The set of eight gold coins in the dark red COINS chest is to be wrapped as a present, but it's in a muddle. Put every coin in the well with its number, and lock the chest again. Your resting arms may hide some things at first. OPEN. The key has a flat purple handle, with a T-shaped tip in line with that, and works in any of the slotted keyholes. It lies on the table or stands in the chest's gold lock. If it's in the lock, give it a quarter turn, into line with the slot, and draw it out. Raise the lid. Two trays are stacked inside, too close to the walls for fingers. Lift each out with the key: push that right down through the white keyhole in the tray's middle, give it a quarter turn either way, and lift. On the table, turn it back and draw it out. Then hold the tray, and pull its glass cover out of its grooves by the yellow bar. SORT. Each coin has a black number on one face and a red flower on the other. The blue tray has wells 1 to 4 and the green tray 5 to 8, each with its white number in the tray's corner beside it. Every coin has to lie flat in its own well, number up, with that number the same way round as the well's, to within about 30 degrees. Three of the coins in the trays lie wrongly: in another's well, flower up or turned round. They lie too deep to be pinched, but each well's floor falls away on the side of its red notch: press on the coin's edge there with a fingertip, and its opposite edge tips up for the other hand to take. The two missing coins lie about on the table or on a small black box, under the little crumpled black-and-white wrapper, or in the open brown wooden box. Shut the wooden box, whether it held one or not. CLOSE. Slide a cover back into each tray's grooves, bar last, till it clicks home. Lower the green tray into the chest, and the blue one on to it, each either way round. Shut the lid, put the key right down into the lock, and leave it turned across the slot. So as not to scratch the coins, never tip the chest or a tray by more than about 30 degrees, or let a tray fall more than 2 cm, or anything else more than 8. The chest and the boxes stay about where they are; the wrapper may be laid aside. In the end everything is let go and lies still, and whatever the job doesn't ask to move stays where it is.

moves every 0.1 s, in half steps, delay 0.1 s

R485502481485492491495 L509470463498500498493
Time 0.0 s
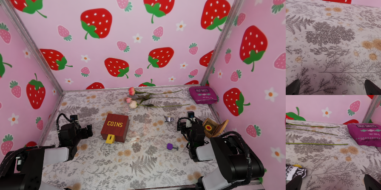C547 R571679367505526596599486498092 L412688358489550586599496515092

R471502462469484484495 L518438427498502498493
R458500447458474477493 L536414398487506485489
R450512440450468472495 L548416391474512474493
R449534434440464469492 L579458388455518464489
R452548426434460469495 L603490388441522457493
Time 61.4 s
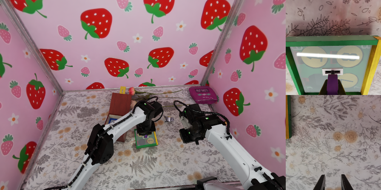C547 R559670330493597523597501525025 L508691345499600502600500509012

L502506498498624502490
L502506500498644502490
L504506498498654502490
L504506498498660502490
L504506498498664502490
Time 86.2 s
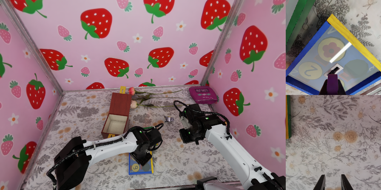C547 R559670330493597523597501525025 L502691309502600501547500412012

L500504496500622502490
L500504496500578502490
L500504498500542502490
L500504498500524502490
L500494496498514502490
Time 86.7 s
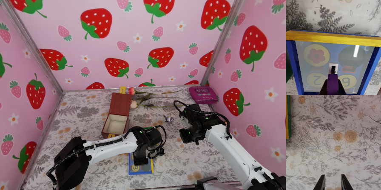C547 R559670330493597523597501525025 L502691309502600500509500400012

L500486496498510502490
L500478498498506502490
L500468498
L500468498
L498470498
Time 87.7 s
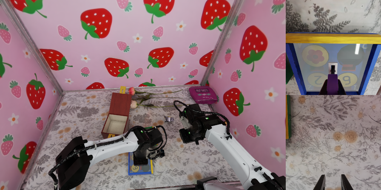C547 R559670330493597523597501525025 L502690308499600498504498400012

L504478502
L504482502
L504488504504500494490
L504488504504500494490
L504490504
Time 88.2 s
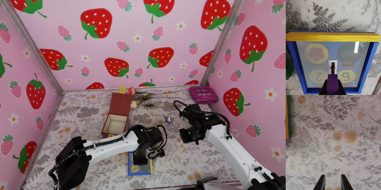C547 R559670330493597523597501525025 L501688308500600498504498400012

L506494504
L506502504
L508506507
L508506505
L506504504
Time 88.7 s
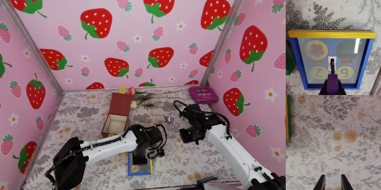C547 R559670330493597523597501525025 L501687308500600499504499400012

L506504504
L504504504
L504502504
L502500502
L502500502
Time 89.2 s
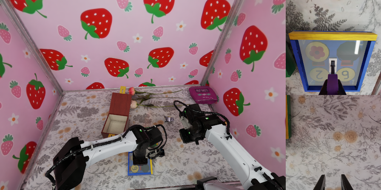C547 R559670330493597523597501525025 L502687308501600499504499400012

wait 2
L500488502
L500476502
L500436502500476500490
L502396502500454500490
L485376511500436500490
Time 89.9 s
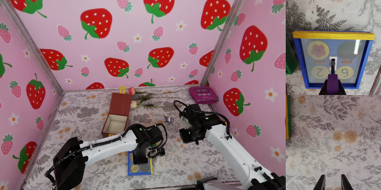C547 R559670330493597523597501525025 L504679309503600501514500401012

L463378513498426504490
L418422526493420508490
L388458546493416510490
L373484560493414508490
L375496563494418506490
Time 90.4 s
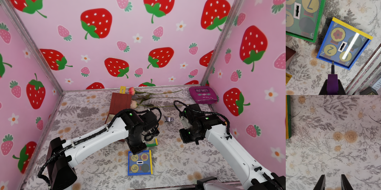C547 R559670330493597523597501525025 L492666317502600502554500416012

L385500561496422504490
L389500562496422502490
L393498562498424502490
L393498562498424500490
L408520553498424500490
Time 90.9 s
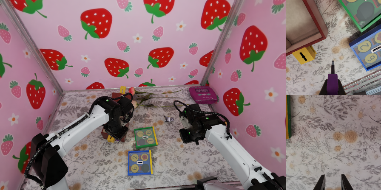C547 R559670330493597523597501525025 L470666331501600501588500452012

L418540544498424500490
L452536526498446500490
L481520517502468498490
L497504512504484498490
L500504506500490498490
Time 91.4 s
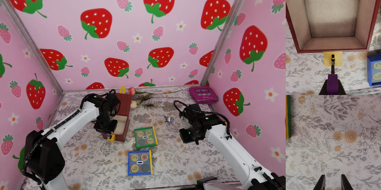C547 R559670330493597523597501525025 L460671336500600501598500481012

L498502504500492500490
L498500502
hold
hold
hold
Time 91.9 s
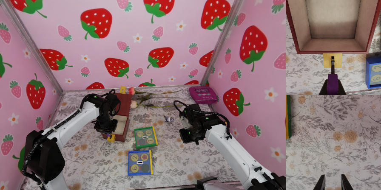C547 R559670330493597523597501525025 L460671336500600501599500484012

L498500504
L498500506
L499500508
L499500510
L499500510
L499502508
L500504506
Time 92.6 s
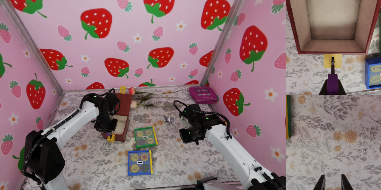C547 R559670330493597523597501525025 L460670337500600502599500484012

L500506504
L498506502
hold
hold
hold
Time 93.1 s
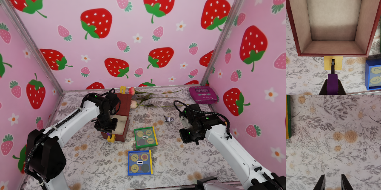C547 R559670330493597523597501525025 L460671338500600501599500484012

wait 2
L500502498498502500490
L502504498
L502506498496502502490
L502508500
L502508500
L500508498
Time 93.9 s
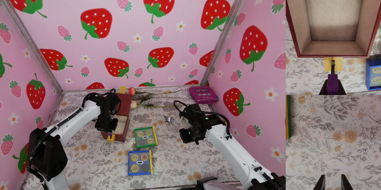C547 R559670330493597523597501525025 L460672338499600499599501484012

L500508498498500500490
L500512498496500502490
L500516496494500502490
L500514496
L500514496
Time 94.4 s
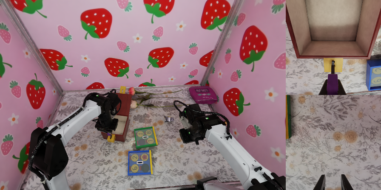C547 R559670330493597523597501525025 L460672338499600498599501483012

L500514496
L500514496
L498514496
L498514496
L498514496
L498514496
L498512496
L498512496
L498512496
L498512496
L498512496
L500512494500500500490
L500510494506500498490
L503510492
L505510490
L507510488
L507510486
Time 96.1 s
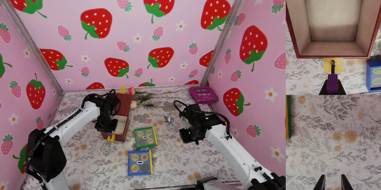C547 R559670330493597523597501525025 L460672338500600501599500483012

L505510486
L505510486
L507510488
L507510488
L505510488
L505510488
L507510488
L505510488
L505510488
L507510488
L507510488
L505510488
L505510488
L505510492
L502510496
L502510494
L505510490
L507510488
L507510486
L507510486
L507510486
L507510486
L507510486
L507510486
L505510486
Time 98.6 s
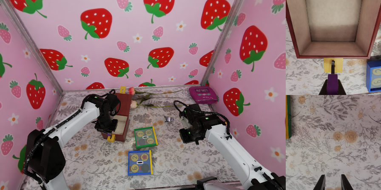C547 R559670330493597523597501525025 L460672338500600502599501484012

L505510486
L505510486
L505510486
L505510486
L505510486
L505510486
L505510486
L503506488
L501500490
L501500488
L501500488
L501504488
L501508488
L503508490
L503510492
L502510496
L504510498
L504510500
L506510502
L506510502
L508510503
L508510501
L508510501
L506510502
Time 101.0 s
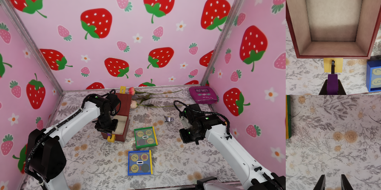C547 R559670330493597523597501525025 L460672338499600501599501484012

L506510502
L506510502
L508510501
L508510501
L508510501
L506510502
L506510502
L506510502
L504502500
L500492500
L500492498
L502490496
L502492496
L502492496
L502492498
L502492498
L502492498
L502492498
L502492498
L502492498
L502492498
L502492500
L500494500
L500494500
L500494500
L500494500
L500494500
L502490498
L504486496
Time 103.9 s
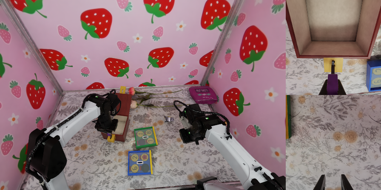C547 R559670330493597523597501525025 L459672337499600500599501484012

L504486498
L504488502
L504490502
L506492502
L506492504
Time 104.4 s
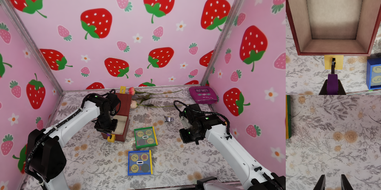C547 R559670330493597523597501525025 L459671337499600500599501483012

L506494504
L504494504
L502496502
hold
hold
hold
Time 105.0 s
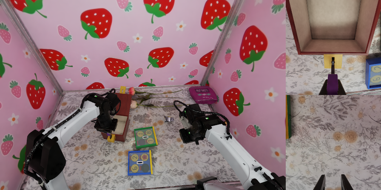C547 R559670330493597523597501525025 L460671337500600501599501484012

hold
L502506502
L502510504
L502512504
L502514504498500500490
L502518504
L502520504496500502490
L500524504494500504490
L500528504494500504490
L500528504494500504490
L500528504494500504490
L500526504494500504490
L502526502494500504490
L502524502494500502490
L500524502494500502490
L500520502
L500514502
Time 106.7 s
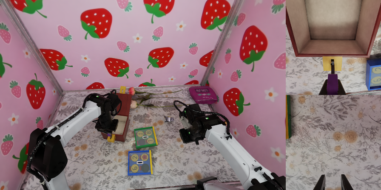C547 R559670330493597523597501525025 L460673337498600498599501484012

L500508502
L500506502
L500504502
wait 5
L502510500
L502514498502500498490
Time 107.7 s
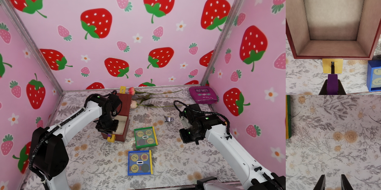C547 R559670330493597523597501525025 L460675337498600498599502484012

L502518498
L500516500504500498490
L500510500
L498508500506500496490
L498504500506500496490
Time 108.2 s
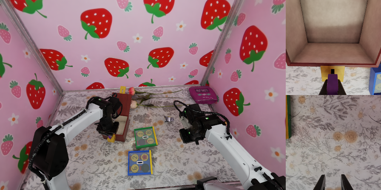C547 R559670330493597523597501525025 L460678337499600499599501484012

L500504500
L500504500
L500504500
L500504500
L502504500
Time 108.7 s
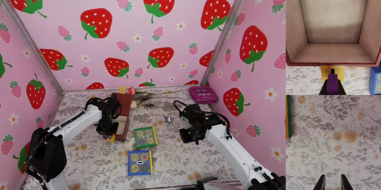C547 R559670330493597523597501525025 L460679337499600500599501484012

L502504500
L502504500
L500504500
hold
L500504500
L502504500
L502504500
hold
L500504500500500500516
L500504500500500500516
L500502500500500500513
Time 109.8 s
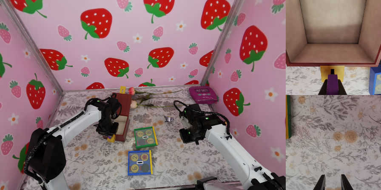C547 R559670330493597523597501525025 L460679337501600501599499484026

L496496500
L494474498
L494452498
L494432498
L494424496
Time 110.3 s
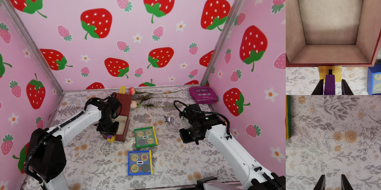C547 R559670330493597523597501525025 L461674339502600503599499484026

L491448487496500504500
L489470483494500506500
L489488481492500505500
L491490487494500506500
L493490491
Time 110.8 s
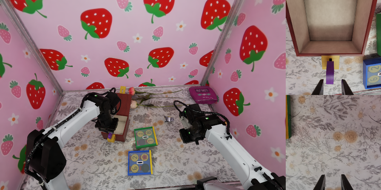C547 R559670330493597523597501525025 L461670338501600501599499484026

L494490496
L494490496
L496494498
L496498498
hold
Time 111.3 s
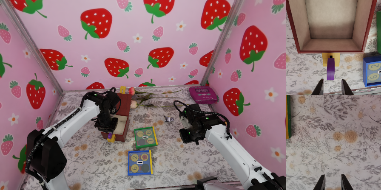C547 R559670330493597523597501525025 L460669337501600500599499484026

hold
hold
hold
hold
R473512512496502500500 L526478504510498497500
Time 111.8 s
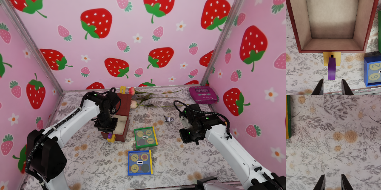C547 R559670330493597523597501525025 L460669337500600500599500484026

R448524522490504497500 L554458508518496495500
R427532533486506497500 L591458511535492491500
R420528544490510497500 L615470513545488487500
R424522548494514498500 L621488515551482486500
R424524546494516498500 L622488525558478480500
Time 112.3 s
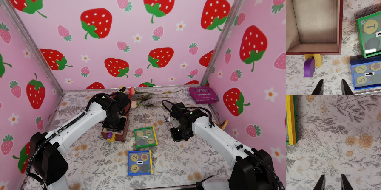C547 R545678334496599511597502526025 L479666336502598519599501483026

R422526544492516497500 L610512534564474477500
R423528540490514497500 L597534540566474473500
R423528540488514497500 L563562541568474471500
R423530536488514497500 L543574547571476465500
R427536531486514497500 L530574548575478462500
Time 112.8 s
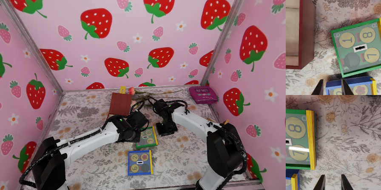C547 R530684344498600505598501520025 L489685335503589546600501492026

R430542523484512497500 L534564555580480456500
R455530509486510497500 L542516555567486459500
R478516496490508497500 L546474554551490464500
R497502488494506498500 L542452551536492471500
R499496488496504498500 L529460536524494478500
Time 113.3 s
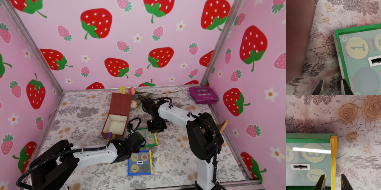C547 R523689347499600500599501516025 L490694339508574567600492496026

R499496490 L526470524517498481500
R499496490 L525474520515498483500
R499496492 L523478518513500485500
R498496496 L511486509507500490500
L504496502
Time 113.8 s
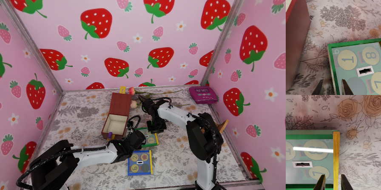C547 R523689346500600499599500515025 L494690342513568572599485496026

hold
L496500498
L496500498
L496500498
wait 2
R504504504500500500494 L504500500500500500491
R509506509500498500494 L510502503500500500491
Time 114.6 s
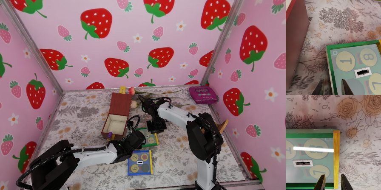C547 R523689346500600499599500515022 L494690342514568572599484496023

R509514509 L510510503500500500495
R509520509 L510516503
R506526504 L508520505
R508532503 L508524505
R510538501 L506524504
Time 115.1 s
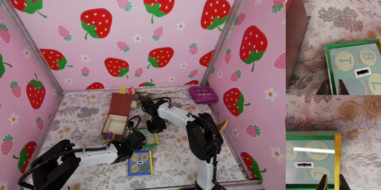C547 R522690347499600500599501516019 L494692342514568572599484496018

R510538501 L504526502
R510536501 L504526502
R510528501 L502522500
R510522501 L502518502
R510520501 L502514500
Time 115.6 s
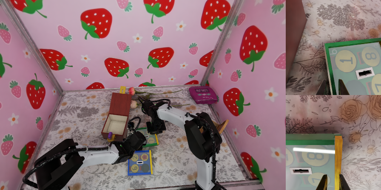C547 R522692347499600500599501516019 L494693342514568572599484496018

R510518499 L502514500
R510518499 L502514500
R512518497 L502514500
R510516499 L502512500
R510512499 L502508500
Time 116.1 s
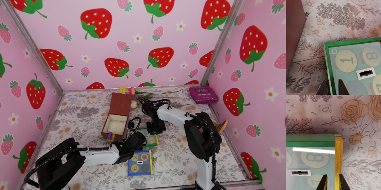C547 R522693347498600499599502517019 L495695342514568572599484496018

R510512499
R510512497
R510512497
R510512495
R510512495
R510512495
R510512495
R510512495
R510512495
R512498499
R514484501
R514484503
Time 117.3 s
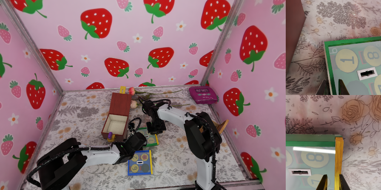C547 R522693347498600499599502517019 L495695342514568572599484496018

R514486505
R508492505
R500498504
R500498504
R498504504
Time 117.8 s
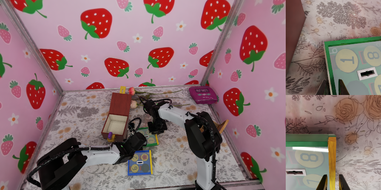C547 R524694347499600497599501516019 L495695342514568572599484496018

R498506504
R498504504
R498500506
R498494506
R498492506
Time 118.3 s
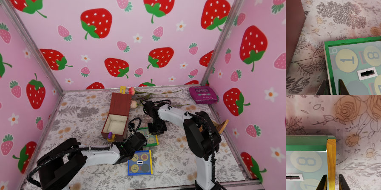C547 R524696347499600497599501517019 L495695342514568572599484496018

R498492506
R498492506
R498492506
R498492506
R498492506
R500494506
R500494506
R498494506
R496494504
R496494502
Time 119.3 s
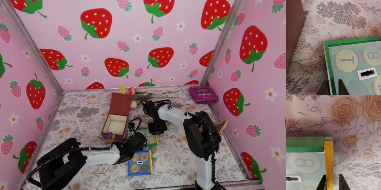C547 R525695347501600498599499517019 L495695342514568572599484496018

R496496502
R496496500
R496496500
R498498498
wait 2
R498498498
R498498498
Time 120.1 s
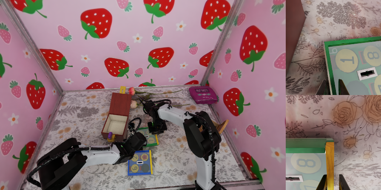C547 R524695348500600499599500517019 L495695342514568572599484496018

hold
R504498498500500500492 L496498500500500500494
R510498501500500500492 L492500499500500500494
R518498501 L486500497
R526498502 L480500494
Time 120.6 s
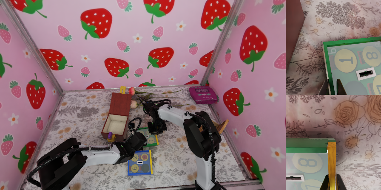C547 R524695348499600498599501516012 L495695342514568572599484496013

R536498503 L479500492
R544500503 L475500492
R552500504500500494500 L473500492
R558500506501500490500 L471502492
R558500506501500490500 L473502492
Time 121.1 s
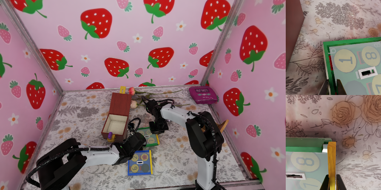C547 R527695349496600498599505515012 L495695342516567573598482496013

R548502500501496490500 L476502494498500506500
R542504495499494492500 L482502495498500506500
R539504495499496492500 L484502495498500506500
R538506497498496494500 L486502495498500506500
R537506495498496494500 L490502497498500506500
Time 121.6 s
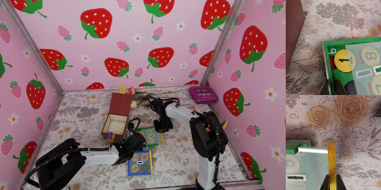C547 R533694350497600499599503515012 L495695342516567573598482496013

R535506495500496494500 L492502497498500506500
R532504496500496494500 L496502498498500506500
R528504496500496494500 L496502498
R524504496498496494500 L496502498
R520506496498496494500 L494502500
